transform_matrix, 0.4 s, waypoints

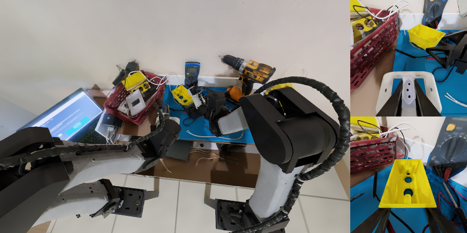R 435 -12 22, 65 63 -44, 69 -72 -1, 65. L 309 79 49, 83 1 -55, 1 -100 0, 22. Camera 54 -8 561, 48 9 -87, 11 -99 -5
right matrix: 0.325 0.691 0.646 0.435 0.294 -0.723 0.625 -0.012 0.899 -0.013 -0.439 0.022; gripper: 0.065
left matrix: 0.550 0.015 0.835 0.309 0.012 -1.000 0.010 0.079 0.835 0.004 -0.550 0.049; gripper: 0.022

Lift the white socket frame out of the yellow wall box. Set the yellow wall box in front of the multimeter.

right matrix: 0.321 0.690 0.649 0.435 0.293 -0.724 0.624 -0.012 0.901 -0.010 -0.435 0.022; gripper: 0.059
left matrix: 0.582 -0.002 0.813 0.301 -0.011 -1.000 0.005 0.080 0.813 -0.012 -0.582 0.035; gripper: 0.011
